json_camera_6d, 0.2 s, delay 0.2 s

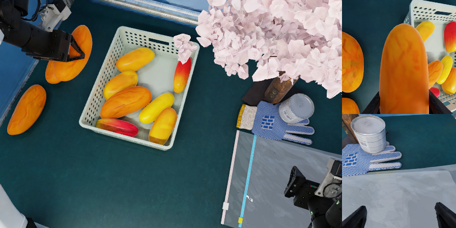R 365 160 693, 24 -51 83, 95 29 -10, 92. L -261 -155 707, 39 11 91, 90 15 -40, 55. Camera 762, 0 -36 -93
{"right": {"position": [0.365, 0.160, 0.693], "rotation": [0.186, -0.812, -0.553, 0.952, 0.288, -0.102], "gripper": 0.092}, "left": {"position": [-0.261, -0.155, 0.707], "rotation": [0.184, -0.982, 0.036, 0.902, 0.154, -0.403], "gripper": 0.055}}

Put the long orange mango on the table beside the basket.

{"right": {"position": [0.365, 0.160, 0.693], "rotation": [0.186, -0.812, -0.553, 0.952, 0.288, -0.102], "gripper": 0.092}, "left": {"position": [-0.273, -0.140, 0.746], "rotation": [0.196, -0.980, -0.014, 0.891, 0.184, -0.416], "gripper": 0.015}}
